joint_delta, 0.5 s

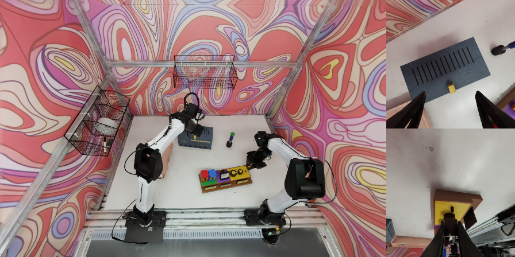R joints -1 93 63 -67 -14 67, 245 -266 79, -11 26 -96, -94 -35 2, 21. L joints -30 117 112 -54 0 1, 445 48 182, 43 -25 -87, -51 -86 0, 80. Camera -121 64 886, 64 -1 -77, -1 -100 0

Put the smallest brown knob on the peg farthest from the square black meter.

R493518474519451479483 L500502501507499501501
